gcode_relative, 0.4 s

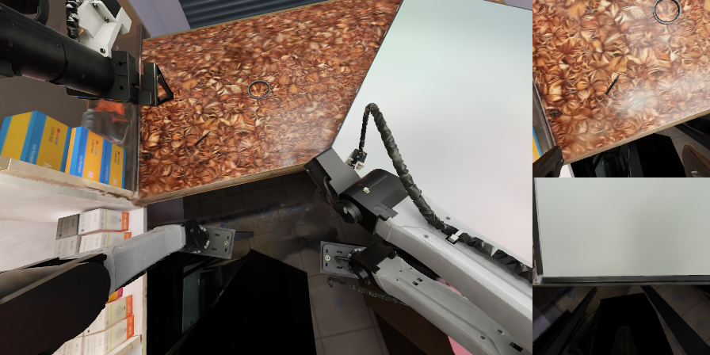R 183 -147 65, 32 -14 -94, -37 -93 1, 0. L 273 279 306, 46 1 -89, -1 -100 -2, 93. Camera 53 1 559, 29 9 -95, 13 -99 -6

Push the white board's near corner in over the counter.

T1 G91 G1 X21.3 Y-1.6 Z-21.2 A-0.1 B-0.7 C-0.8 S0.0
